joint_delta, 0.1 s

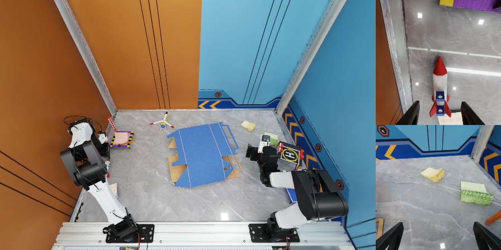R joints 3 87 22 43 11 4, 387 -320 84, 91 -15 -38, -16 -99 2, 93. L joints 30 118 98 -74 -2 25, 326 502 75, -7 0 -100, 9 -100 0, 53. Camera -135 49 875, 65 1 -76, 0 -100 -1

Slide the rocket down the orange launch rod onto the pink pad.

L500511496500496493499
